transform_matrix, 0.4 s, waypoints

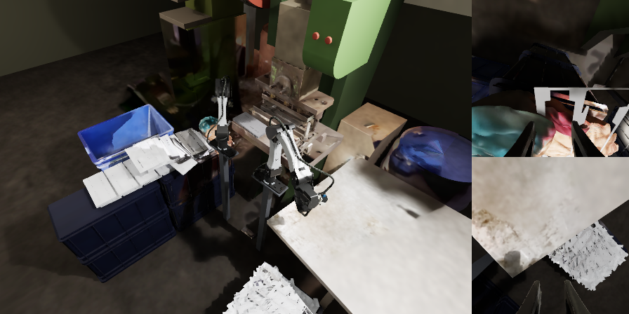R -77 -480 85, 12 -26 -96, -66 -74 12, 25. L 316 521 -64, -1 -1 -100, 24 -97 1, 39. Camera -800 -731 1170, 49 50 -71, 71 -70 0
right matrix: 0.742 -0.659 0.122 -0.077 -0.617 -0.743 -0.260 -0.480 0.262 0.117 -0.958 0.085; gripper: 0.025
left matrix: 0.970 0.241 -0.010 0.316 0.241 -0.970 -0.011 0.521 -0.012 0.009 -1.000 -0.064; gripper: 0.039

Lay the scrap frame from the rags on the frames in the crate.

right matrix: 0.742 -0.659 0.121 -0.077 -0.616 -0.742 -0.264 -0.480 0.264 0.121 -0.957 0.086; gripper: 0.026
left matrix: 0.970 0.242 -0.007 0.319 0.242 -0.970 -0.011 0.535 -0.009 0.009 -1.000 -0.087; gripper: 0.038
